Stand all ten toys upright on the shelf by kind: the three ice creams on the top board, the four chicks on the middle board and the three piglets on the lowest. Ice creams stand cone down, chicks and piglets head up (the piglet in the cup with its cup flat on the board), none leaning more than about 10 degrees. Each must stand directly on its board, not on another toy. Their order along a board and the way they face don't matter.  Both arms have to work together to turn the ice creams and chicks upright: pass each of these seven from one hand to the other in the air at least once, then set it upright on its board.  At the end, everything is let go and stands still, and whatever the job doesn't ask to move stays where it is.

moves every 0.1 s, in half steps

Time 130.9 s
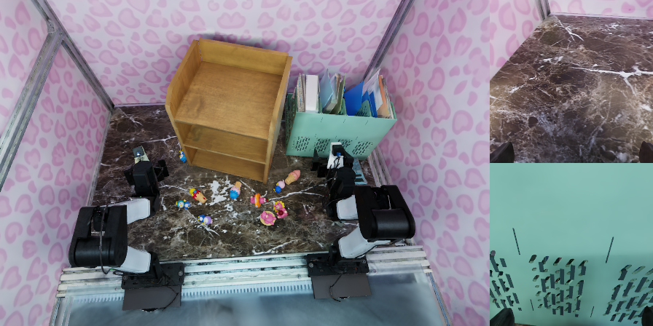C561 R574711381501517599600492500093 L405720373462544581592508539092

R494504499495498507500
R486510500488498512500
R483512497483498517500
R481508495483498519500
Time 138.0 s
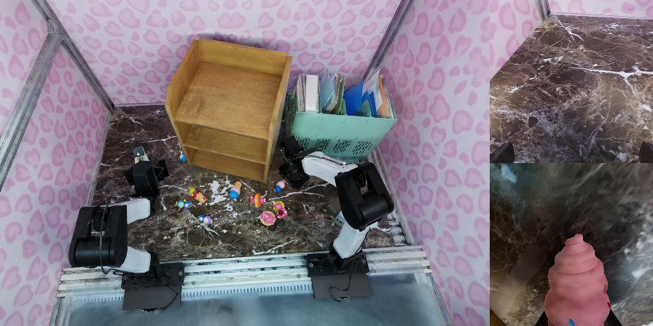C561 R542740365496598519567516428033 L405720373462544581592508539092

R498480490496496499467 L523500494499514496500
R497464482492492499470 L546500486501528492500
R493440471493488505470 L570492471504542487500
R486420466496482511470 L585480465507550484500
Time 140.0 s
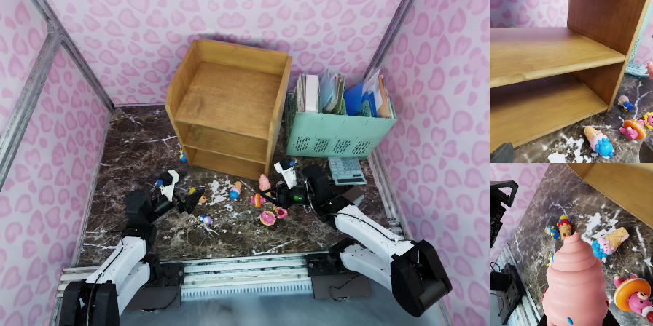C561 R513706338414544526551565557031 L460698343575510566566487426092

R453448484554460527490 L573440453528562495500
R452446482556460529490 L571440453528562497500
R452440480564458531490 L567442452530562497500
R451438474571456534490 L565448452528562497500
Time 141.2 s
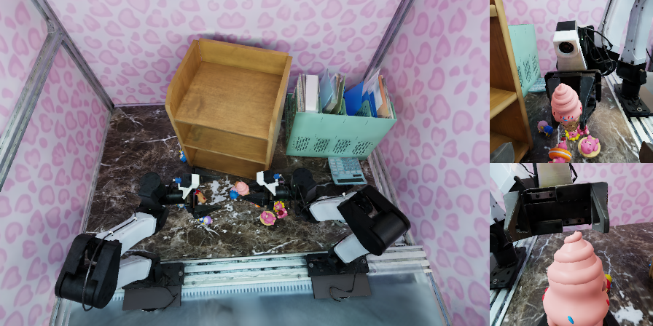C561 R496698333400504499500506600031 L480688329600500508508499400092

R492472487516488509490 L502492502
R490476490512488508490 L502492502
R492478489512490508490 L503492504
R492478491510490508490 L502492502
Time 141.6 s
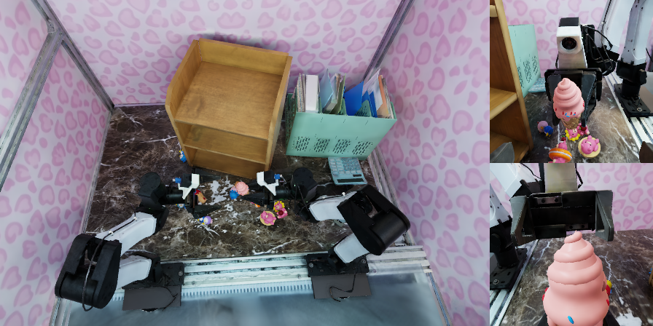C561 R496696332400502497497503600031 L480687329600500508508499400092

R492486491507492505490 L502494502
R495494493503494504490
R497498496
hold
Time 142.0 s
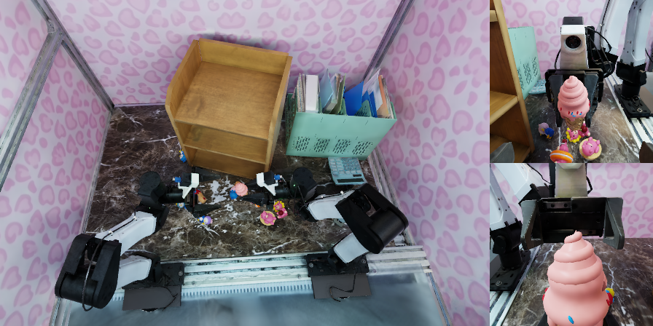C561 R495694331400500494494499600031 L480687329600499507507500400092

hold
hold
hold
hold
hold
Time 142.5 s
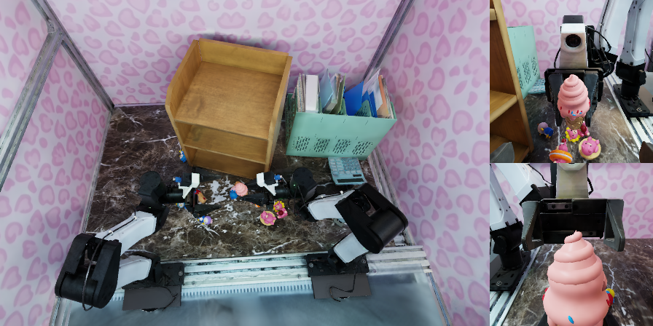C561 R495694331400500494494499600031 L480687329600500507507500400092

hold
L512500510496496501470
L526500520492492501470
L545492523496490499481
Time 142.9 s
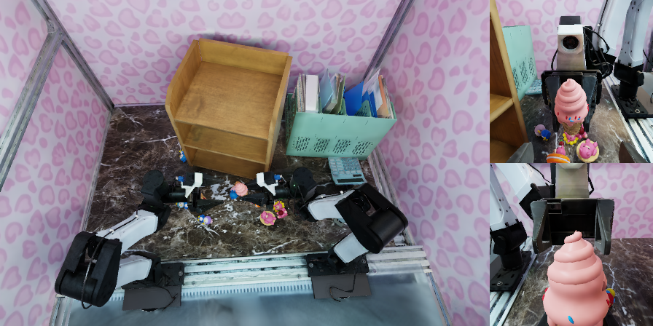C561 R495694331400500494494500600031 L483687329600500505505499400062

L553488525500488498500
L557486522504488497500
L555480523507488495500
L551484522505488495500
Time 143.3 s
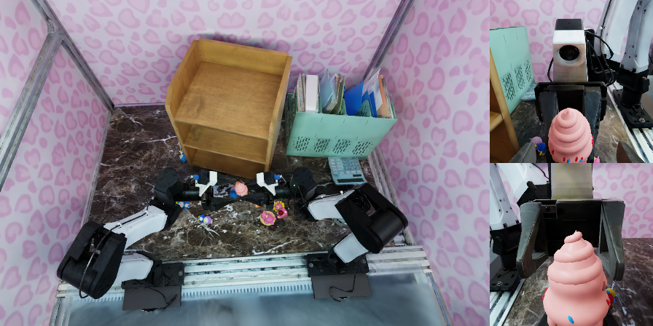C561 R495694331400500494494500600031 L494686330600500505505499400060

L544488519503490495500
L527494514502492498500
L513496506500496498500
L503496506
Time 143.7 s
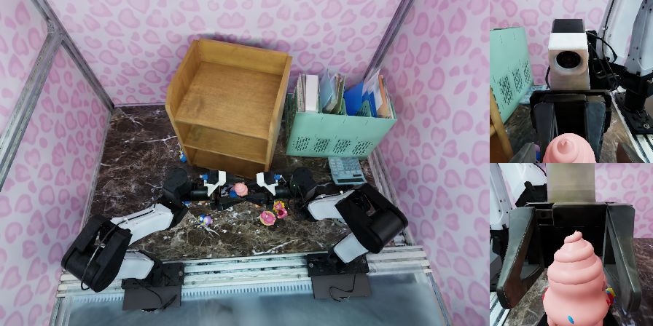C561 R495694331400500494494500600031 L498686330600500505505499400060

L501496506
L499496508
L499494506
L499494506
L499492506
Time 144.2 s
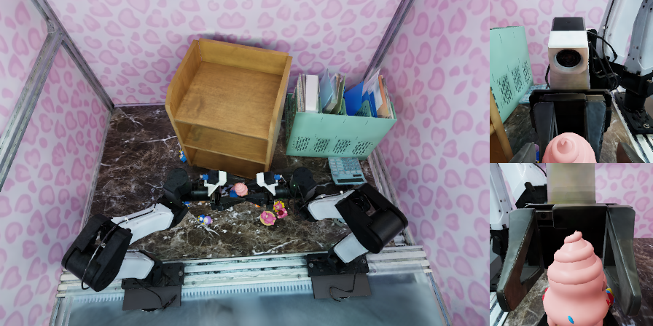C561 R495694331400500494494500600031 L498686330600500505505499400060

L499494506
L499494504
L498496502
hold
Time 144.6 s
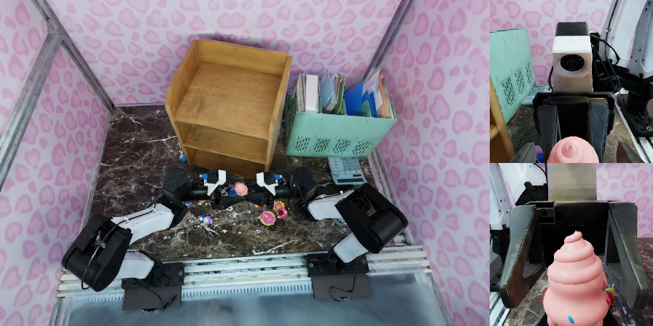C561 R495694331400500494494500600031 L498685331600499506506499400060

hold
hold
L500500500500500500460
L500500500500500500460
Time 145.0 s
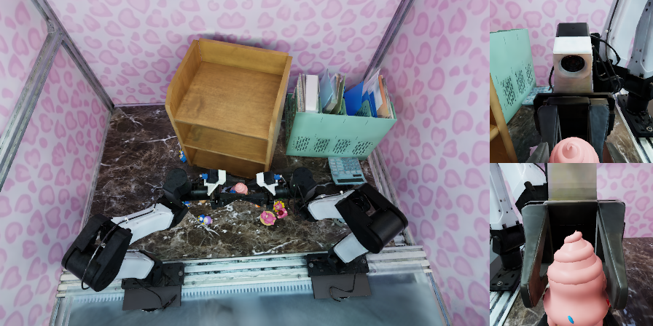C561 R495694331400500493493500600031 L498685331600499506506499400038

L500500500500500500461
L500500498500500500465
L500500498500500500465
L500500500500500500465
R500500500502502500518
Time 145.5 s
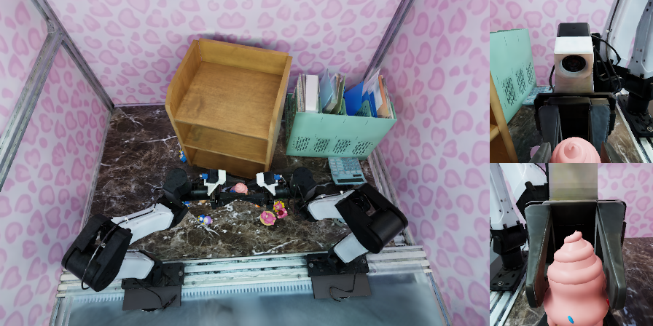C561 R495694331400500493493500600031 L498685331600499507507499400037

R500500500502502500518
R500500500500502500516
hold
hold
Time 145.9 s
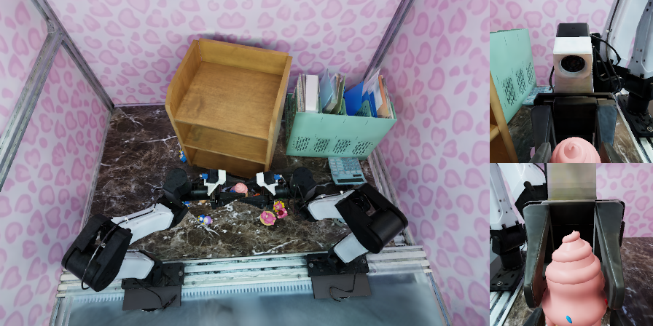C561 R495694331400500494494500600047 L498685331600499507507499400037

hold
R504500497500498500500
R505500495
R511500492500496500500
R516500487500494500500
R531502482500492498500
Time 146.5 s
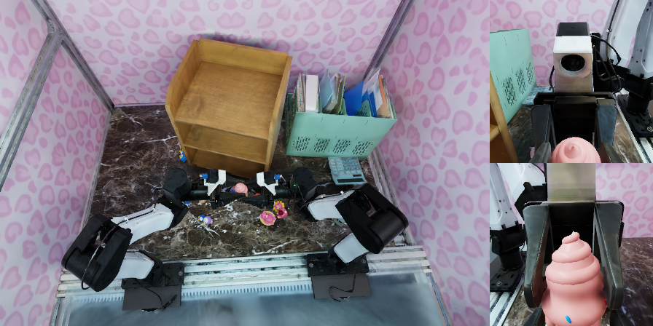C561 R495694331400500494494500600047 L498685331600499507507499400037

R545506480500490498500
R566508484497490496500
R576510484497490496500
R568506492498494498500
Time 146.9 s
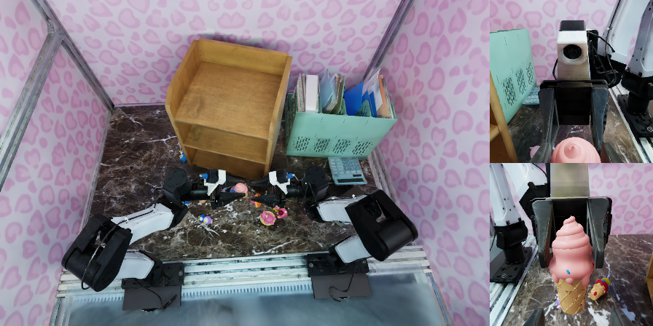C561 R505694333400500495495500600047 L498685331600499507507499400037

R550504497500498500500
R527506493
R514504489
R508502486500494500500
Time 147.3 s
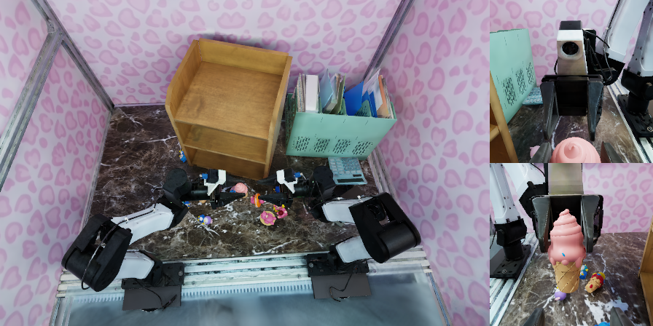C561 R509694334400500496496500600047 L498685331600499507507499400037

R506502487500494500500
R506502487
R506502489
R505502491
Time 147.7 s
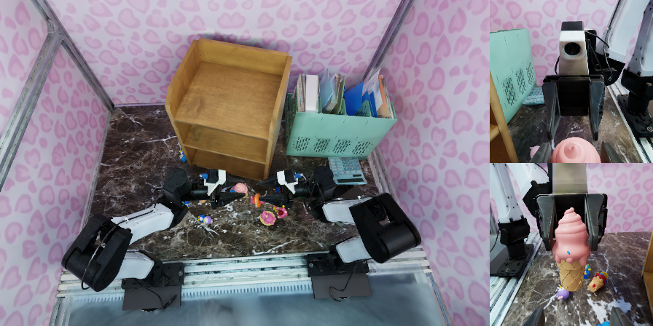C561 R510694333400500495495501600047 L498685331600499507507499400037

R503500493
R501498496
hold
hold
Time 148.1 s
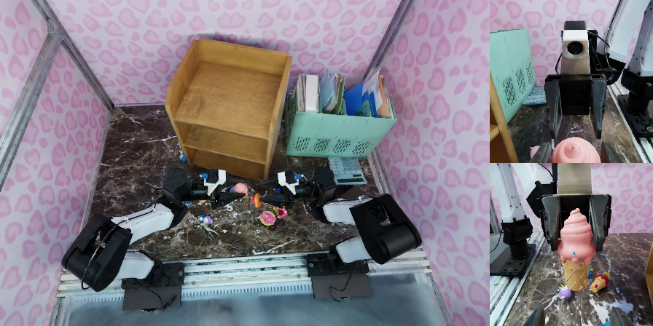C561 R510694332400500493493500600047 L498685331600499507507499400037

hold
hold
L482500525487474506490
L465500553474448513490
L432478565468418516490
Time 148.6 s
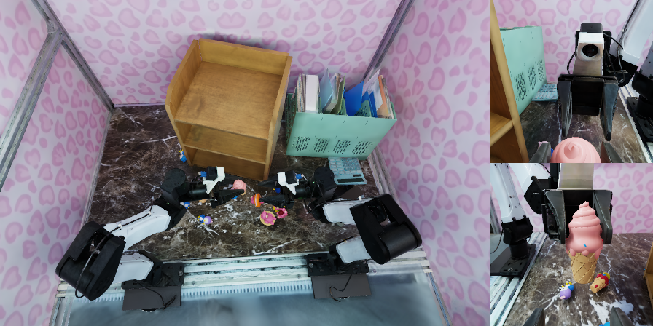C561 R510694332400500493493500600047 L496683334598501519519495402037

L406466567465400520490
L381446572469388522490
L366434579472380523490
L360432583472378525490
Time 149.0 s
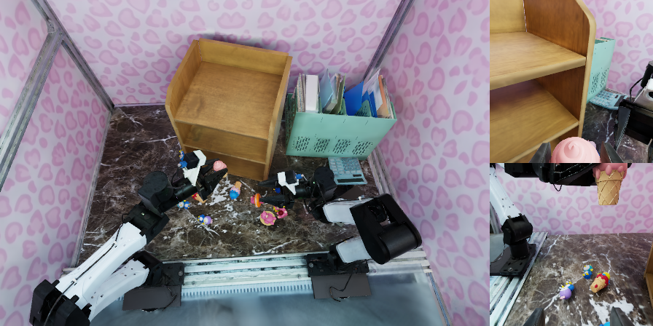C561 R510694332400500493493500600047 L481664343576506565565491425037

L359438586471378530490
L364434579475382529490
L368420568482388525490
L399426550491416520490
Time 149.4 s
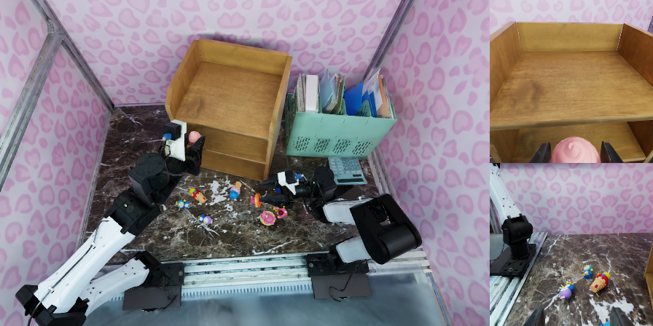C561 R510694332400500493493500600047 L466645355532514594595494469037

L427436537498442513490
L452468517500468510490
L473490507499482506490
L484504503497490507490
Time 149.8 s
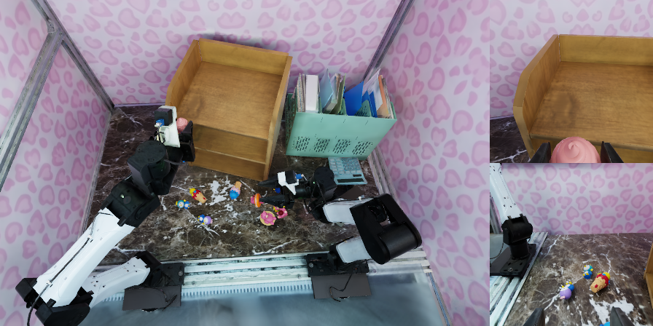C561 R510694332400500493493500600047 L460639359514515598599497486037

L490504502497494505490
L494502501
hold
hold
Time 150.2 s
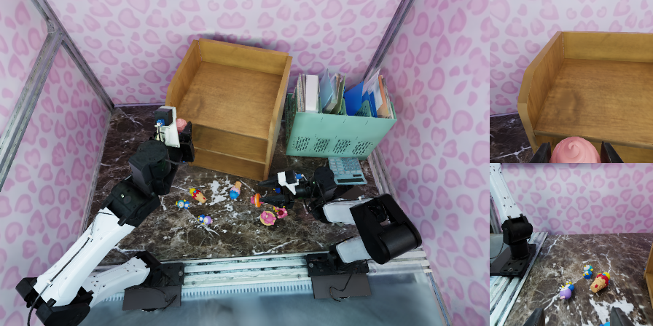C561 R510694332400500493493500600047 L459640359513516598599498488037

hold
hold
hold
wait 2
L508492513504508501490
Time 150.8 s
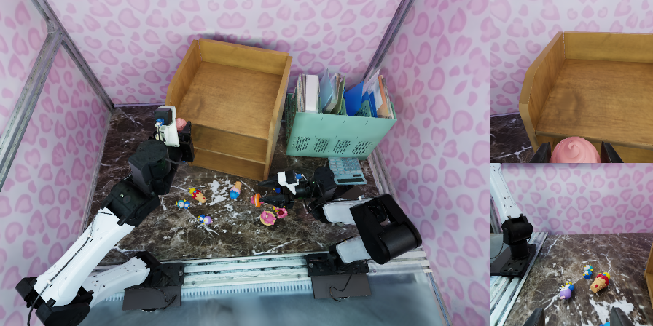C561 R510694332400500493493500600047 L459639359512516598599499488037

L516482524506516501490
L521482539508522501490
L522482547510526500490
L519484551510528498490
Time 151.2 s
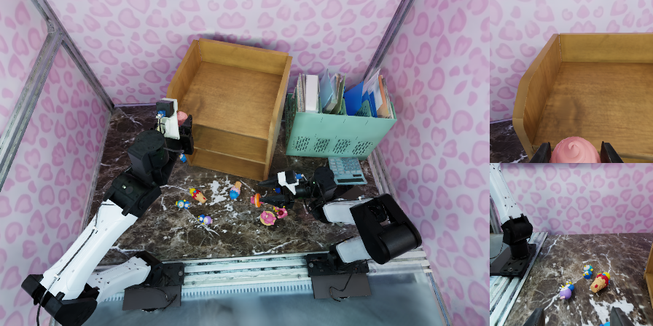C561 R510694332400500493493500600047 L459640365517517597599501483037

L520482553512528498490
L521482563511524496490
L524484569513520496490
L528490578511514494490
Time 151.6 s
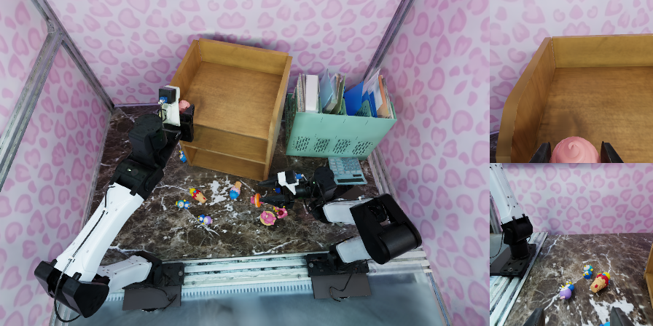C561 R510694332400500493493500600047 L459642377523517596597501477037

L529496582511510494490
L530506576509506494490
L526516568507504495490
L519516541507504495490
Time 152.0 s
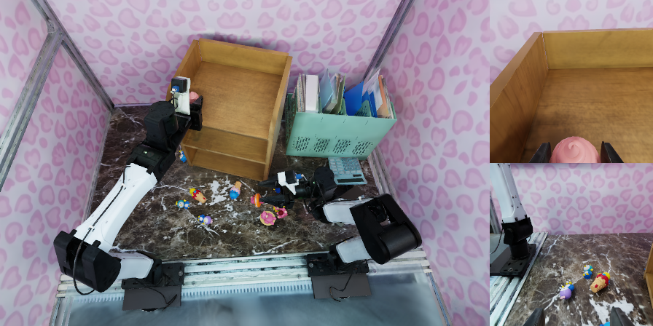C561 R510694332400500493493500600047 L463648389524519595597500475037

L512510520507502495490
L505498503509502494490
L504504497507502495490
L501514496
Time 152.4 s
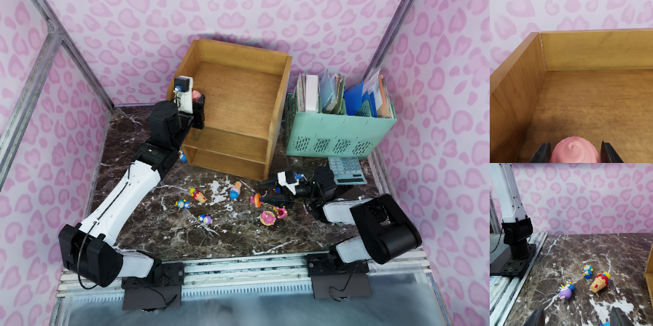C561 R510694332400500493493500600047 L464649391524516596597500475037

L499512496500502498490
L499508496
L499508494
L501508494
L499508494
L499508494
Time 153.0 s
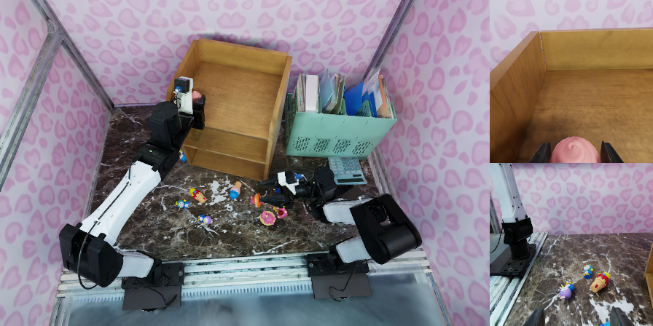C561 R510694332400500493493500600047 L464649391524516596597500475037

L499508494
L501508494
L501508496
L502508500
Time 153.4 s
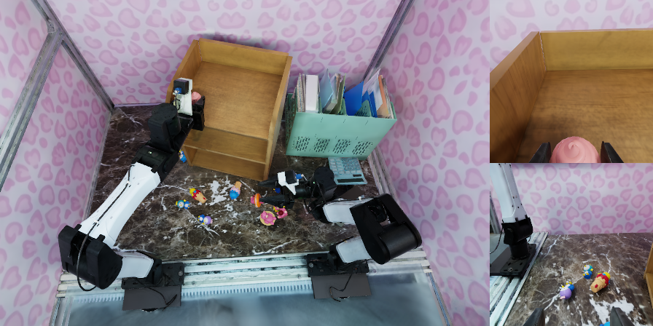C561 R510694332400500493493500600047 L464649390525515596597500475037

L502508500
L502508500
L502508500
L502506500
L502508502498502502515
L502506500498502502515
L502506500498500502514
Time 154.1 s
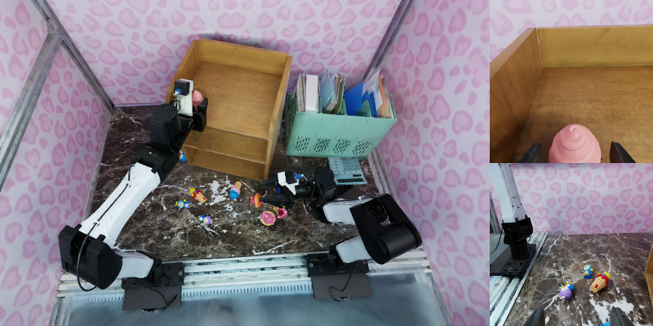C561 R510694332400500493493500600047 L465651390526517595596499474050

hold
L498490502
L497490505
L496490501
L496490499
L495498493500498500500
L494504489498498500500
L491502473496496503500
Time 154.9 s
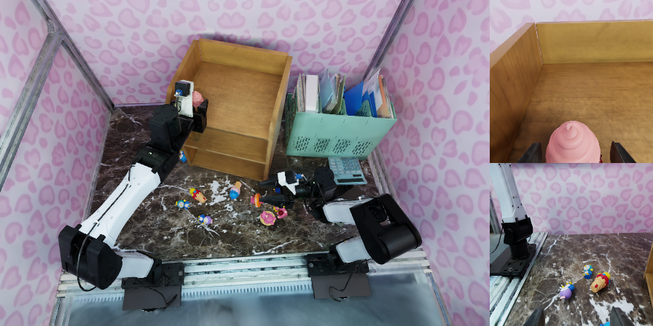C561 R510694332400500493493500600047 L464652389526518595596499474050

L486498458496496503500
L480486434496496503500
L476480419496496501500
L470480400494494499500
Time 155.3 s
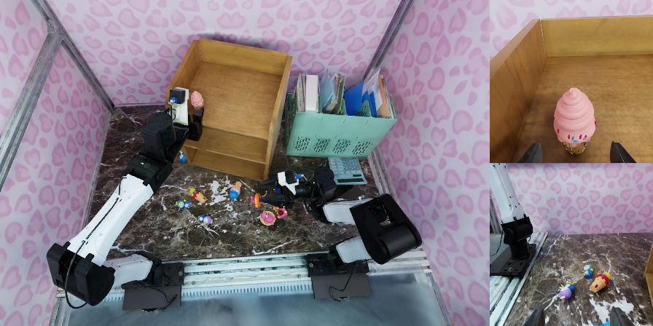C561 R510694332400500493493500600047 L462650379525520595597500474050

L464484387491494495500
L466508388475492486507
L469530396463490476507
L486598423433482467512
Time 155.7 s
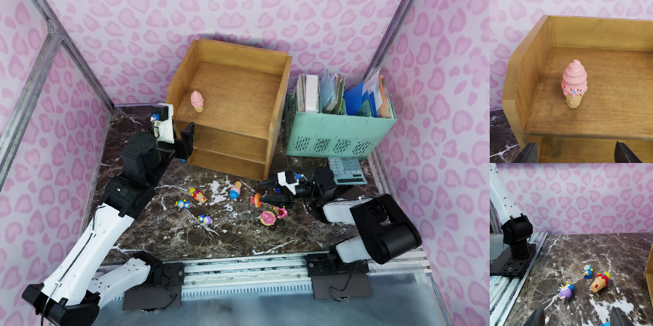C561 R510694332400500493493500600047 L457647362525525594597489477059

L500654443408476461508
L504684453396462462511
L499682449394452462508
L498680443399440469512
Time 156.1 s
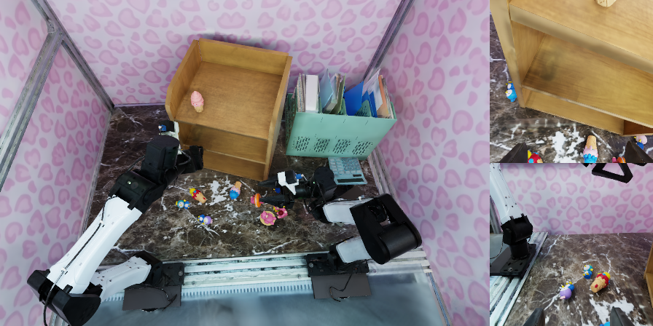C561 R510694332400500493493500600047 L458674356519564574595468503073

L492664441406432474508
L496654444414424483511
L497650448419418492508
L502648451425416503510
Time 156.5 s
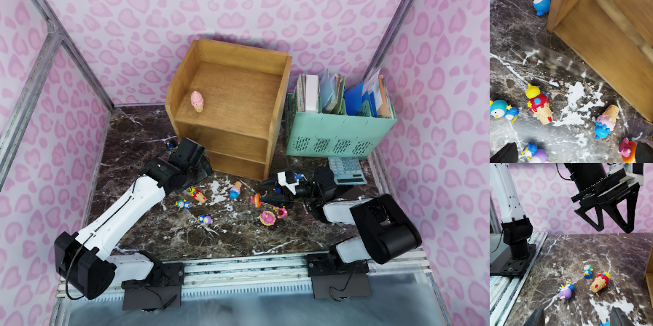C561 R510694332400500493493500600047 L458701350503591542583475549087

L500646451431416514506
L496618464448436517500
L494588475464456516500
L493540483482476511500
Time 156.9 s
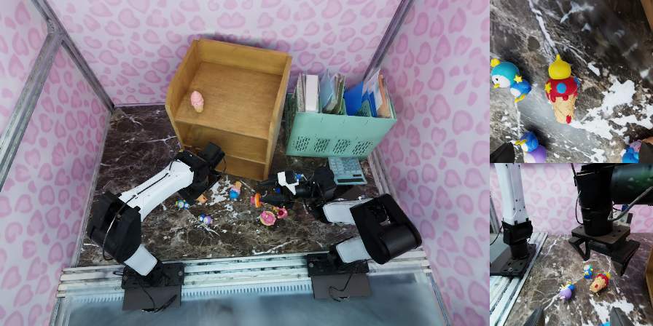C561 R510694332400500493493500600047 L458722346488598515566497575091

L494512487491486506500
L494498489495492505500
L494496489495496505500
L494496489495498505500
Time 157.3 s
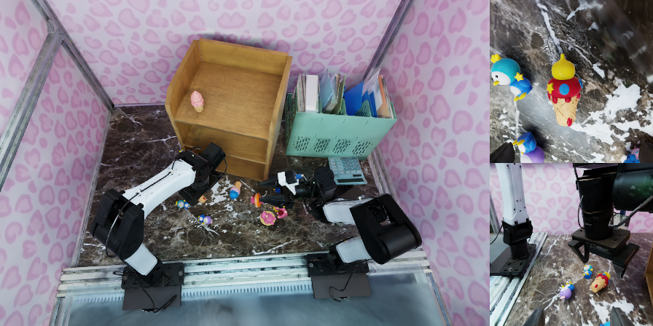C561 R510694332400500493493500600047 L458723346487598514563497578091

L494496489495498505500
L494498489495500505500
L494500491495500505500
L495502493495500505500
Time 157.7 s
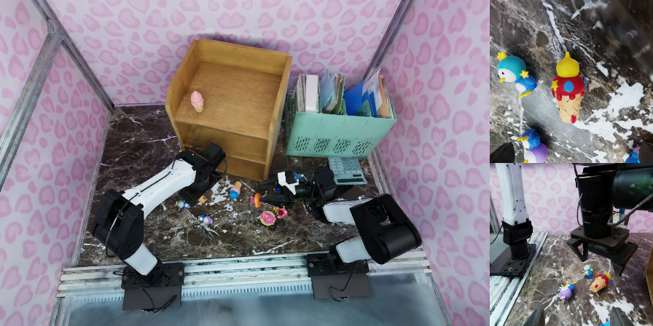C561 R510694332400500493493500600047 L458722345486598513563499578091

L497502496
L498504498
hold
hold
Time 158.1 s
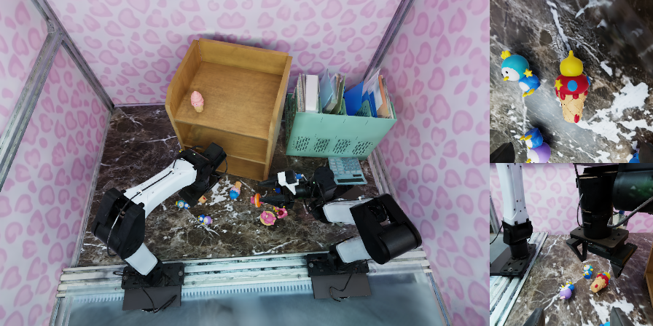C561 R510694332400500493493500600047 L458722345485598511563501578091

hold
L501516508507498503471
L504530513513496506471
L502550514516496507474
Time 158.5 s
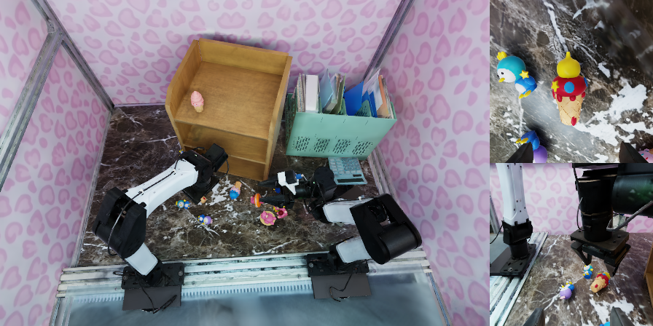C561 R510694332400500493493500600047 L458724345483598513562500578061

L498564513516496507489
L486572515511498506494
L481572520509502503500
L483566519504502499500
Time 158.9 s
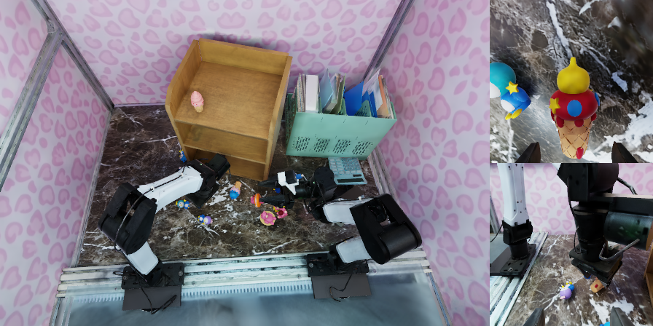C561 R510694332400500493493500600047 L457735345479597514562502579053

L487558517502504498500
L494536511
L500518502502502498500
L502506500
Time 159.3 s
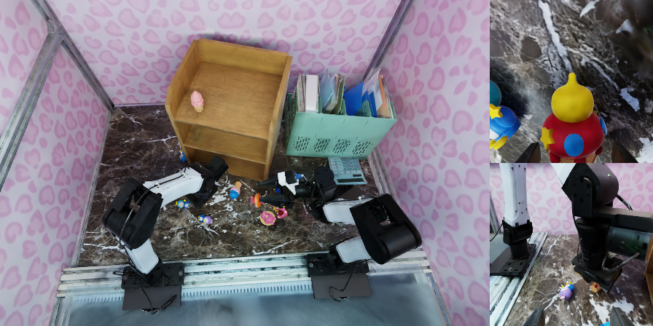C561 R510694332400500493493500600047 L455740346479597514562502579053

L500506500
L498506500
L498506500
L498506500
L498506500
L498506498
L500504498
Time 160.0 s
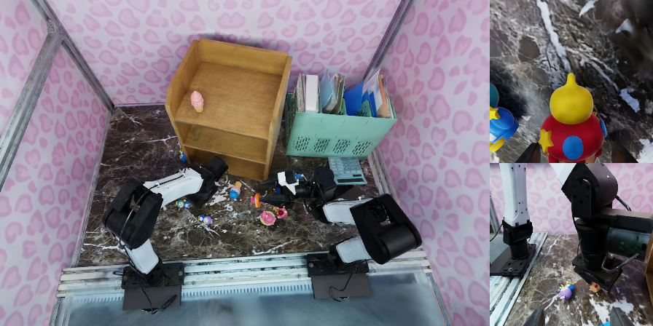C561 R510694332400500493493500600047 L455740346479597515562501579053

hold
hold
hold
hold
hold
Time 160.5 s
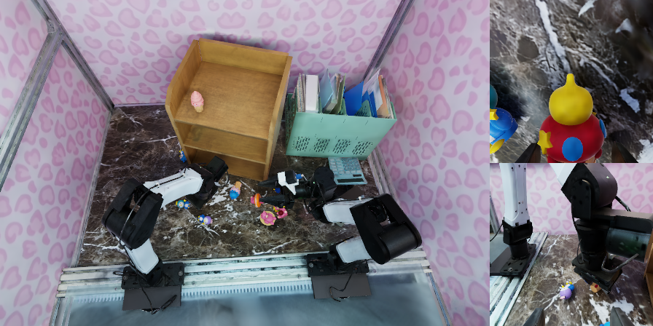C561 R510694332400500493493500600047 L456740346480597515562501578053

L500500498500500500460
L500500498500500500460
L500500500500500500468
L500498500500500500470
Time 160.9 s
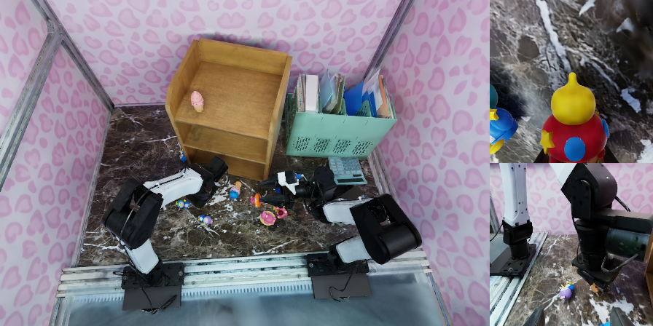C561 R510694332400500493493500600047 L456741346480597515562501578031

L500500500500500500470
L500500500500500500470
R502498500494500499506 L504482489496502499490
R502494502487498498506 L507464481491506497490
R502490502484498499508 L512440476490510492490
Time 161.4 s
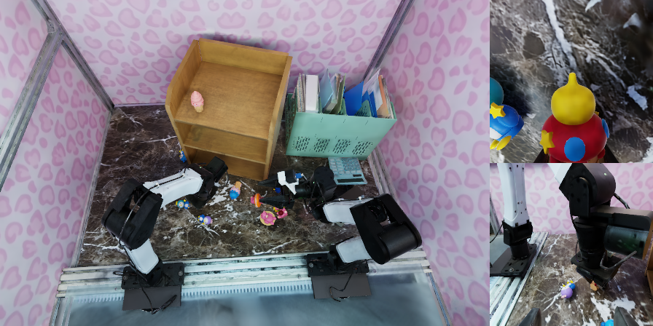C561 R510695332400501494494504600054 L455740344480597512563503578031

R502484502484498499505 L517418481495512483490
R502480502486498500508 L551398501517528456490
R502476502488498500506 L580390516533544433490
R502478502488498500508 L593396512547560421490
